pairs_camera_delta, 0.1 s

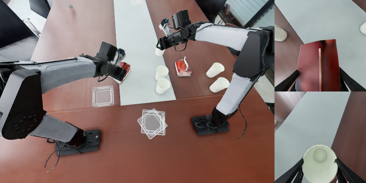R 161 -306 693, -38 -15 91, 85 -45 28, 69. L -108 -116 632, 23 -7 97, 86 48 -17, 79. Camera 597, 6 -44 -89

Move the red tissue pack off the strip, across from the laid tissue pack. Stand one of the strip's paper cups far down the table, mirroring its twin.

R: position x=+25 y=-13 z=+4 rotation rx=+0.7 ry=-0.6 rz=-1.1 grip=-1 | L: position x=-31 y=-7 z=-6 rotation rx=+0.0 ry=+0.3 rz=-0.7 grip=-10
